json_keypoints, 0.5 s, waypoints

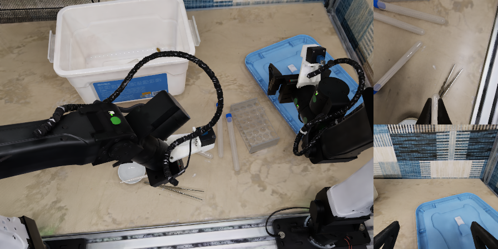R 368 -305 126, 99 4 -12, 3 -100 -3, 94. L 145 -5 95, 10 -40 -91, -98 -21 -1, 9. Camera -119 -1 714, 51 -5 -86, -9 -100 0
{"right": {"points": [249.3, -309.2, 140.5, 366.3, -247.6, 127.6, 370.3, -361.5, 124.0]}, "left": {"points": [133.1, 43.6, 204.0, 130.7, -7.9, 94.7, 158.6, -1.8, 94.9]}}

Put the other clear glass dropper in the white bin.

{"right": {"points": [249.3, -309.1, 140.4, 366.4, -247.7, 127.7, 370.3, -361.5, 124.1]}, "left": {"points": [272.4, 98.5, 298.6, 284.2, 42.6, 192.7, 302.4, 50.9, 192.2]}}
